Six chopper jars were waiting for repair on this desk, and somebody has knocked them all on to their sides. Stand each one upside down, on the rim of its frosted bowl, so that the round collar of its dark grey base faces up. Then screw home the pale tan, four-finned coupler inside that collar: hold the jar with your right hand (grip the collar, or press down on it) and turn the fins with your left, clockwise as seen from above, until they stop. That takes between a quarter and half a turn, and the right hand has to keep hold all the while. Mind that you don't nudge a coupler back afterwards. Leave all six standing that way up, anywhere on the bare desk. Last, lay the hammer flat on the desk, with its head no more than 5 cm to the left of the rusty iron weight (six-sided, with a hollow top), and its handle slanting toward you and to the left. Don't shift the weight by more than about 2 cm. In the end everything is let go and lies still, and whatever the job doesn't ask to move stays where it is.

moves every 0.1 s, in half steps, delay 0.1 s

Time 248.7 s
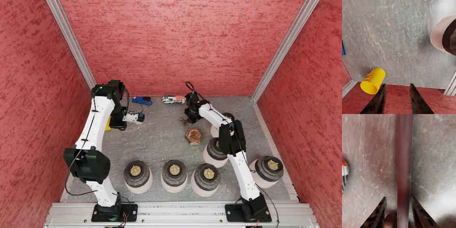C552 R534718416495590543558538428044 L443667362501599511501511401041

R507512504
R506512501
R506512497
R506512497
R506512497
R506512497
R506512497497502498460
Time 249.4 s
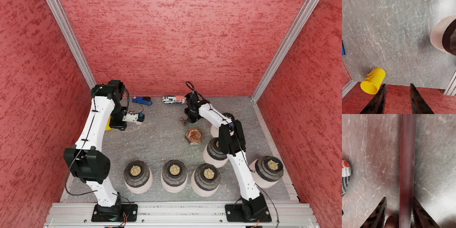C552 R534718417494590544557539428044 L443667362501599511501511401041

R505512496497502498460
R500504500500500500479
R499502495498500499481
R499502495498500499481
R499502495498500499481
R500484493
R501464491
R501430487
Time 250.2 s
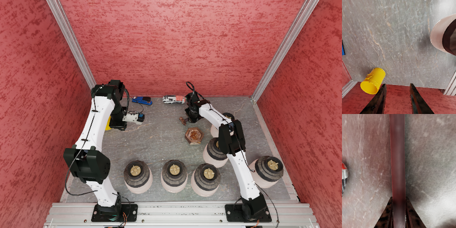C552 R535719418495590543557538427021 L443667362501599511501511401041

R503396483
R502358480
R499324486507500504490
R493332500516500509490
R492356507520500509490
